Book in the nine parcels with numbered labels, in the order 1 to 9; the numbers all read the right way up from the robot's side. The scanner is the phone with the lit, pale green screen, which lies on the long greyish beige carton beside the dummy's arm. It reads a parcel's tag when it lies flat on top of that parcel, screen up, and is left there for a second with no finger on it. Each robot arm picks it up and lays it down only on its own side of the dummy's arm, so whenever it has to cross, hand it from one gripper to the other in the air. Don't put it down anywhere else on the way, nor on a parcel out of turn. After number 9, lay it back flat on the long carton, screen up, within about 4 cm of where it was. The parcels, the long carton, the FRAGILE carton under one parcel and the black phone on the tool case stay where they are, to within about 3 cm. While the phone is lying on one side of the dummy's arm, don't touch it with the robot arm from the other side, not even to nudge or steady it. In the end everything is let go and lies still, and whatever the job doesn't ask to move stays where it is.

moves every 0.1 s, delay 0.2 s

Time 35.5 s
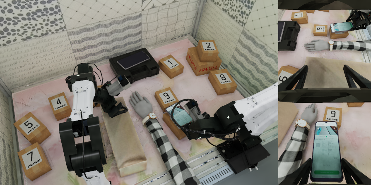C552 R556706371461574555583502555074 L487686382563572529543498410091

R470469521504462497490
R456472520503452500490
R444469517502445504490
R435466514502440508490
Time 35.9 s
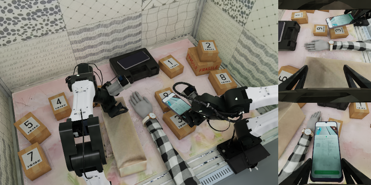C552 R554699381457578545570497571074 L487686382563572529543498410091

R431465512502437511490
R431465511502436514490
R434465511502437515490
R441469508502442515490
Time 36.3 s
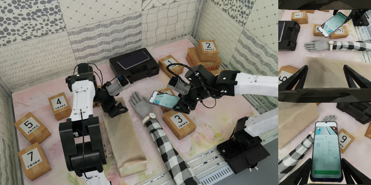C552 R540695391445582516530502595074 L487686382563572529543498410091

R451475504501446514490
R464484498500455512490
R473491495498462511490
R482493491497472509490
